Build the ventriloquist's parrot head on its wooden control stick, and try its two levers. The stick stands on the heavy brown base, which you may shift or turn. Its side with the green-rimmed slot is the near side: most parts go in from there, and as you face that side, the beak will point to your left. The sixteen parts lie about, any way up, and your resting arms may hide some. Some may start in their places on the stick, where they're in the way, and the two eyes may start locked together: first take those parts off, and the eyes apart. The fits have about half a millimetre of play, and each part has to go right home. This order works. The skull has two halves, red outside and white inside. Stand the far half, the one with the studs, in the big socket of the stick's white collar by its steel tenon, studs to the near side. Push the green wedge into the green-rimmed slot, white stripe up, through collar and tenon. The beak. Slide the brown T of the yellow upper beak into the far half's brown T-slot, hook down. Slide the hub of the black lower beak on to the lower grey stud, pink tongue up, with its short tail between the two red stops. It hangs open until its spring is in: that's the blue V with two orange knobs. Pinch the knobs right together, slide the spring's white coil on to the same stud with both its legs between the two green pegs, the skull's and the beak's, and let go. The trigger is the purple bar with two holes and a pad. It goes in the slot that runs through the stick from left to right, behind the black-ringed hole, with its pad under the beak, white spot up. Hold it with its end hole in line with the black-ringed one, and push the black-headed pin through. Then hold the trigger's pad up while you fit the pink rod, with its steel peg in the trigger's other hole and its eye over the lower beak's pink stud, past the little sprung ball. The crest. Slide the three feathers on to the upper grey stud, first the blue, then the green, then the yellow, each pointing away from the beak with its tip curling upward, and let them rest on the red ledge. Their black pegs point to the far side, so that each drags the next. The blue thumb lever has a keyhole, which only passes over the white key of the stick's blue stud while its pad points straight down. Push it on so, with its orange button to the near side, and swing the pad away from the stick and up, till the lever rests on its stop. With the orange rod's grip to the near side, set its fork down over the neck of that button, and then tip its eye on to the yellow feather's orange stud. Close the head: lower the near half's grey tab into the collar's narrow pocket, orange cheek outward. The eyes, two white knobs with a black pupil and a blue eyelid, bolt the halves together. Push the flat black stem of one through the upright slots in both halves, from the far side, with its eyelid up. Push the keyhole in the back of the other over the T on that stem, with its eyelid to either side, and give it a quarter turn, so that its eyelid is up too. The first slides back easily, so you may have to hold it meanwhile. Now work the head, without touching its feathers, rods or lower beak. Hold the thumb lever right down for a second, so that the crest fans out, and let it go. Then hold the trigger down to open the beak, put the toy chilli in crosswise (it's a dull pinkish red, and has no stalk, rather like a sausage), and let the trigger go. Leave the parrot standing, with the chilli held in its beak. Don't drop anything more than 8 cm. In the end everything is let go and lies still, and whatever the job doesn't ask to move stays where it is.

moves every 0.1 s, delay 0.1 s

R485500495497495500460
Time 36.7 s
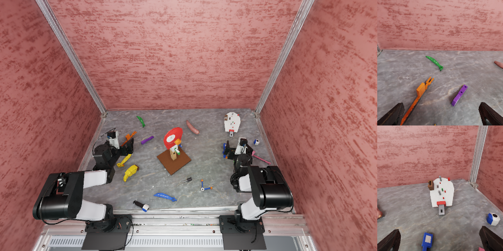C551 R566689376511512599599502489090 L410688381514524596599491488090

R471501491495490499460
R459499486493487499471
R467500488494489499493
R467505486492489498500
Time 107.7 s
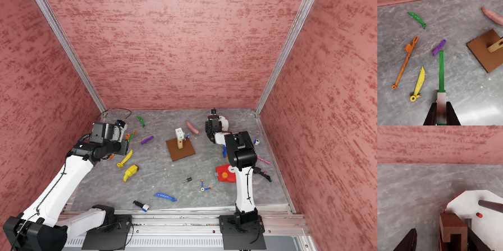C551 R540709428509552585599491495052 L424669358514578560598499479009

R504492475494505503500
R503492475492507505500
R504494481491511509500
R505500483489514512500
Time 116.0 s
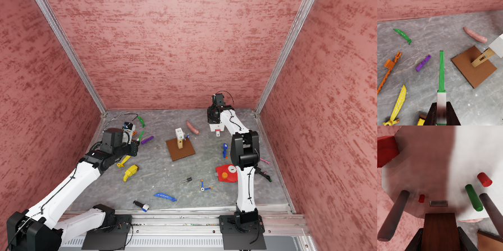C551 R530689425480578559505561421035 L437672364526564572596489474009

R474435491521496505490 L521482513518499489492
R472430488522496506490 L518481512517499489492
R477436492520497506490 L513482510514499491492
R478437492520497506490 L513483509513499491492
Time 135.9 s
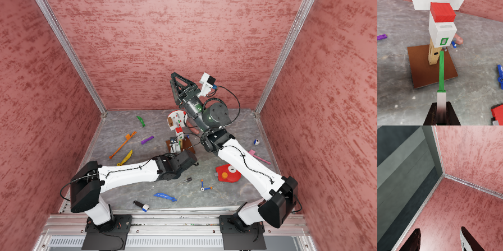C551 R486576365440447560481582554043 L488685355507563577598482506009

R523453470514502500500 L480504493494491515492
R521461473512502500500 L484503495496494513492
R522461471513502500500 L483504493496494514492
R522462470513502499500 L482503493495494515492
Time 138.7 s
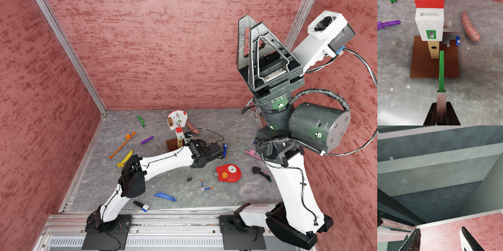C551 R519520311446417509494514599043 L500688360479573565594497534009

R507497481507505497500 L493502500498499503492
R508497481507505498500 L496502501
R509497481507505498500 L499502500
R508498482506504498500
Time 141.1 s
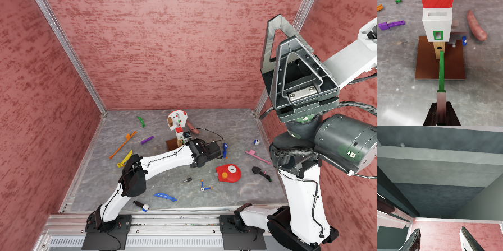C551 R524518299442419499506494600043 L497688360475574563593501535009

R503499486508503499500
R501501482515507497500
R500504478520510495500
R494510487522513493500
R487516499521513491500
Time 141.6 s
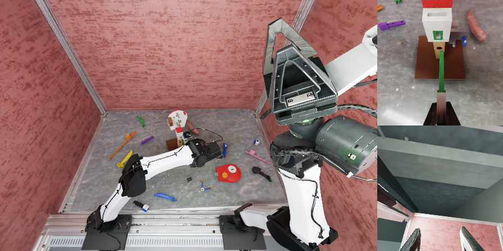C551 R523519296438422494511484598043 L498688360475574563593501535009

R481521514516512490500
R478523526512511490500
R479522529508509492500
R481522531506508493500
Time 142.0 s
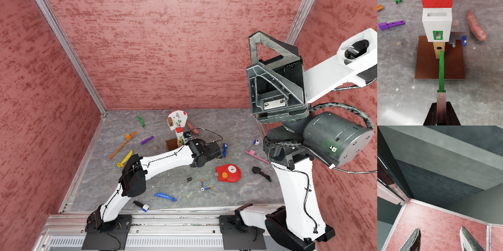C551 R518525301430429492519470593043 L498688360475574563593501535009

R483522530505508494500
R483522533504508494500
R491514518505506496500
R492514518505505496500
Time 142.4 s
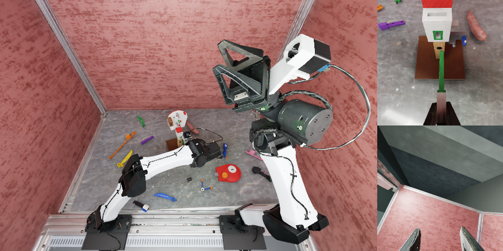C551 R511533314423436497522469592043 L498688360475574563593501535009

R492517521504505496500
R489522528503505495500
R491517523502504497500
R491518524501504496500
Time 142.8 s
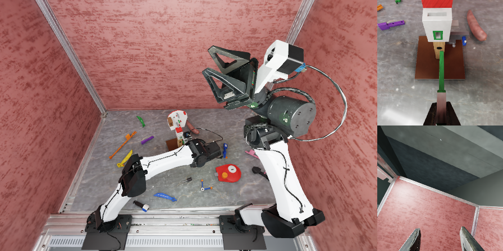C551 R507539322420440500524467591043 L498688360475574563593501535009

R492519524502504496500
R492523528502505496500
R494518522502504497500
R493520523501504497500
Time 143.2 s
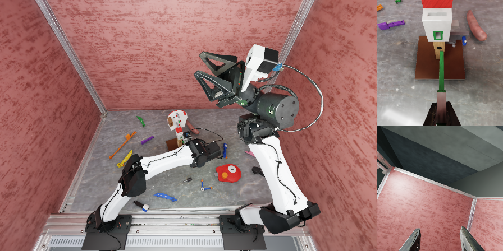C551 R504546331417445504525469592043 L498688360475574563593501535009

R495520522501504496500
R494524526501504496500
R496518521502503497500
R495521523501503497500
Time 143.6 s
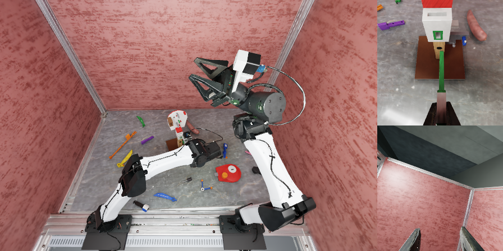C551 R502553338414449508526470592043 L498688360475574563593501535009

R496523523501503496500
R496527525501504496500
R498519518502503497500
R498521520502503497500
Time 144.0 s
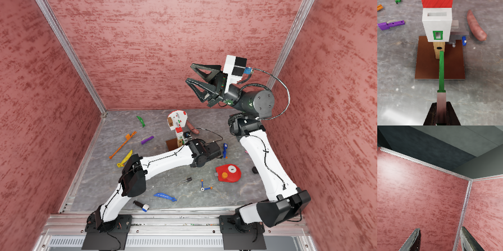C551 R500561347412454512527473592043 L498688360475574563593501535009

R499522520502503497500
R498528524501504496500
R499521519501503497500
R499522519501503497500
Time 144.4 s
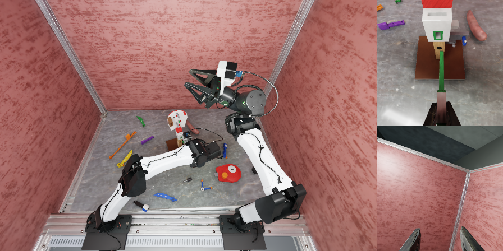C551 R498571355410459516527475593043 L498688360475574563593501535009

R501524519501503497500
R500531523500503496500
R500523518501502497500
R501524518501502497500
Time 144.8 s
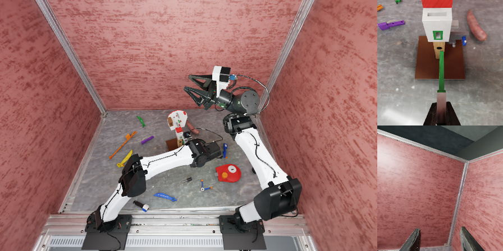C551 R498581362409465520528479593043 L498688360475574563593501535009

R502524517502502497500
R503530520501503496500
R502522515502502498500
R503525515501502497500
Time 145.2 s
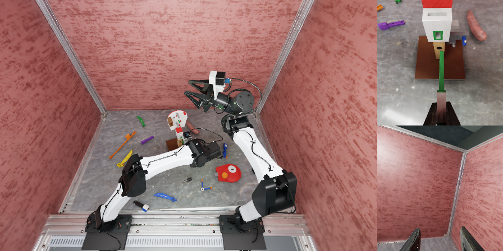C551 R498590369407470523529482594043 L498688360475574563593501535009

R504526514501502497500
R505531517501503497500
R503523514502502498500
R503525514501502497500
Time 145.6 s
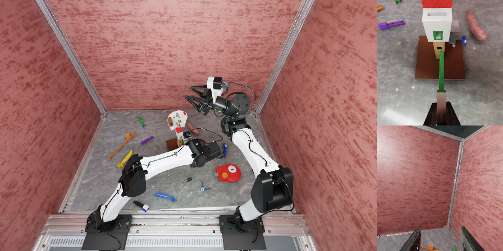C551 R498601374407475526530486594043 L498688360475574563593501535009

R505526513501502497500
R507532515500503497500
R505525512501502498500
R505527512501502497500
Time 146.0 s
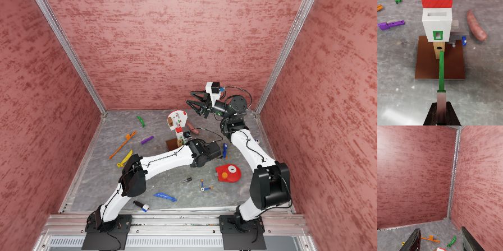C551 R500611379406480529531491595043 L498688360475574563593501535009

R506527510501502497500
R508533512500502497500
R506524509
R506526510501502498500
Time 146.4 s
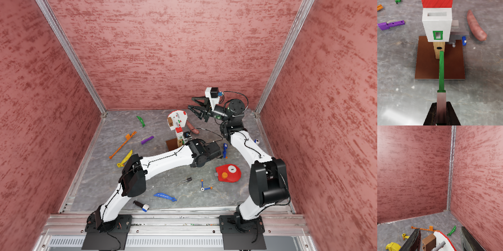C551 R501620382406485531532495594043 L498688360475574563593501535009

R507527508501502498500
R509533510499503497500
R508526509500502498500
R508527507500502498500
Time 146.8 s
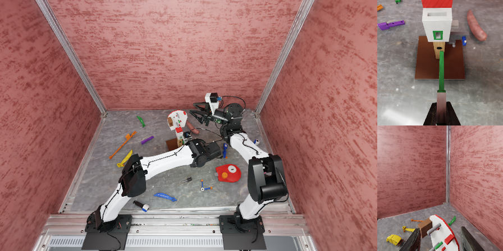C551 R503633386407491534534501594043 L498688360475574563593501535009

R508530505499502498500
R509537504498502497500
R507526504
R507525502500501498500
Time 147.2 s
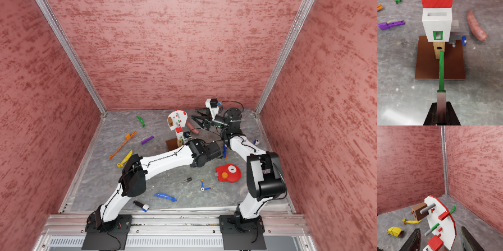C551 R505643387407495537536507593043 L498688360475574563593501535009

R508526499499501498500
R510535498497502498500
R508526500
R508526499499501499500
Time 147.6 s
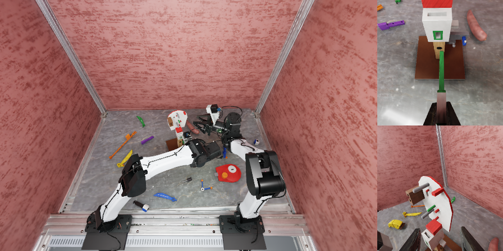C551 R508656387408502539539516591043 L498688360475574563593501535009

R508526498500501499500
R510533496498501498500
R507524497
R507524497500500498500
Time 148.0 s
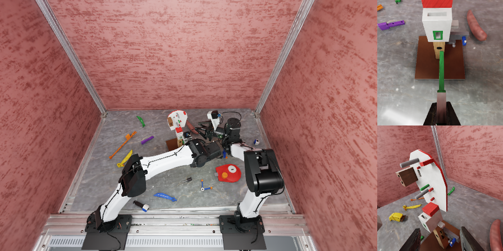C551 R511667386409507540541524588043 L498688360475574563593501535009

R508526496499500499500
R509533495497500498500
R507527496
R505520497501500499500
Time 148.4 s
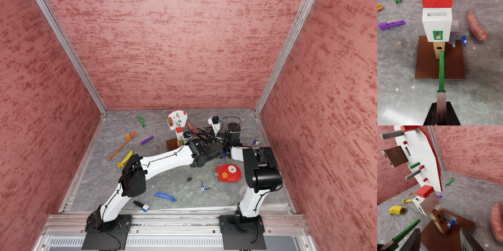C551 R513678384410513541543531585043 L498688360475574563593501535009

R505515497502500499500
R505514498502500499500
R505511499503500499500
R504508500503499499500
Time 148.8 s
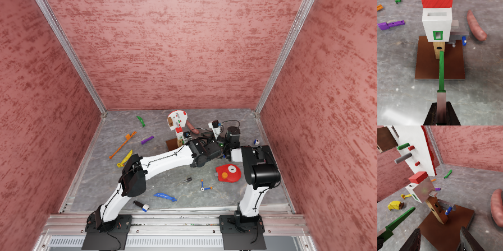C551 R515685383410516541544535583043 L498688360475574563593501535009

R503507500504499500500
R503506500504499500500
R502506499504499500500
R502503499504499500500
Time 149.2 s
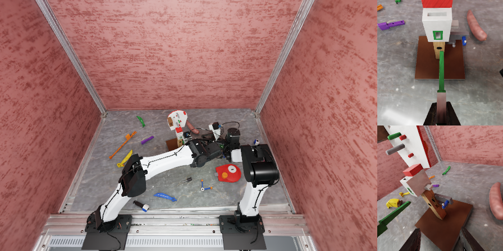C551 R515689383411518541545537581043 L498688360475574563593501535009

R502502499505499500500
R502500500505499500500
R501498500506499500500
R501496500506499500500
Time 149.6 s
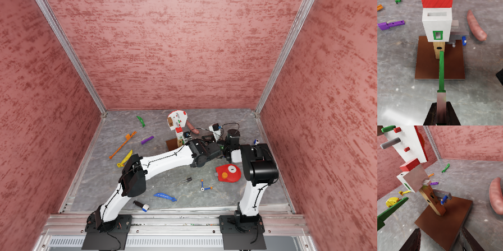C551 R516692382411519541545539580043 L498688360475574563593501535009

R500495500506499500500
R500495501506499500500
R500494501507499500500
R500495501506499500500
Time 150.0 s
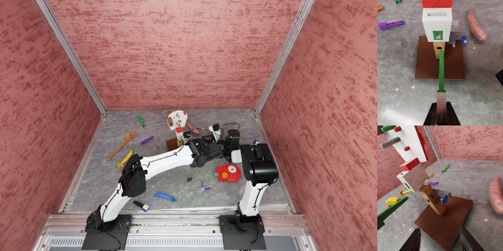C551 R516692382411519541545539580043 L498688360475574563593501535009

R500497500504499500500
hold
hold
hold
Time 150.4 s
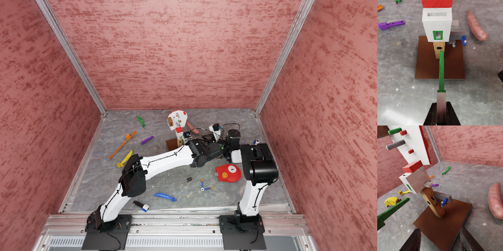C551 R516690383410517541544534583043 L498688360475574563593501535009

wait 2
L497501502501499500492
L494502504
L493503505502498500492
L492502505
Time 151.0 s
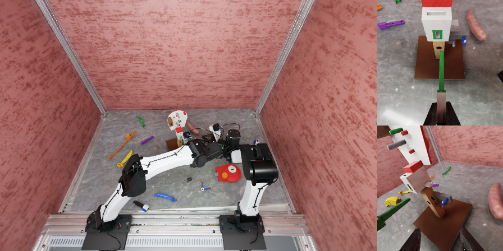C551 R516690383410517541544534583043 L497689360475574563593501535009

L492498507503499499492
L493496509503499499492
L493494509503499499492
L494489510503499499492
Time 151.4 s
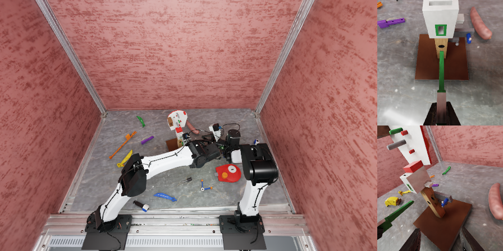C551 R516690383410517541544534583043 L496692360474574562593502536009

L494489508
L495489506
L496490505
L496490505
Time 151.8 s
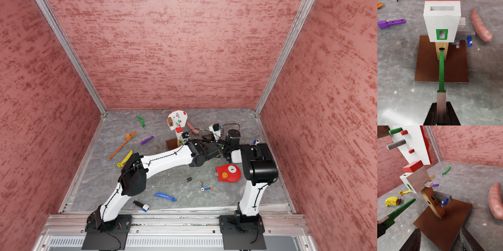C551 R516690382410517541544534583043 L496692362474574562593502537009

L496490504
L496490504
L496490504
L497491503
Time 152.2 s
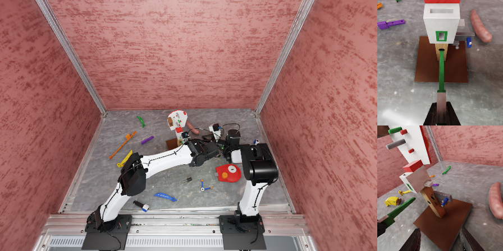C551 R516691382410517541544535583043 L496692362474574562593501537009

L497495502
hold
L499503500
L500502500
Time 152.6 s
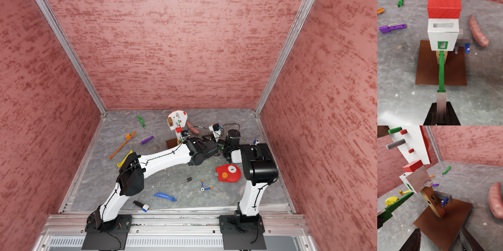C551 R516691382410517541544535583043 L495689363475572564593500537009

L500502500
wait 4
L502501498501501500492
L504501496502502501492
L503501497
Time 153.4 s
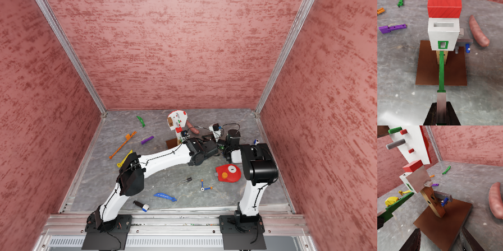C551 R516691382410517541544535583043 L495689363474572564593500537009

L502498499
L501497500
L501497500
L502495499
